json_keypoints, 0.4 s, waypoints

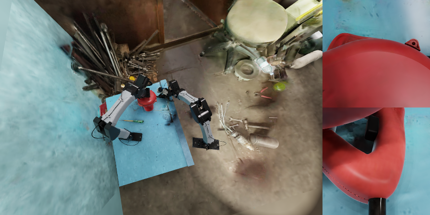R 379 98 34, -13 87 -48, 99 8 -11, 12. L 343 197 170, 29 2 -96, 14 -99 3, 52. Camera 67 -5 885, 24 9 -97, 9 -99 -7
{"right": {"points": [394.0, -5.6, 91.8, 362.9, 96.9, 35.5, 394.4, 99.6, 32.0]}, "left": {"points": [307.8, 195.0, 285.2, 347.8, 161.2, 171.4, 337.7, 232.5, 169.5]}}

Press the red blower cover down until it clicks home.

{"right": {"points": [395.1, -5.9, 106.9, 349.5, 95.6, 52.3, 411.4, 100.8, 46.0]}, "left": {"points": [313.4, 193.3, 285.6, 347.7, 157.3, 169.0, 336.1, 238.3, 169.3]}}
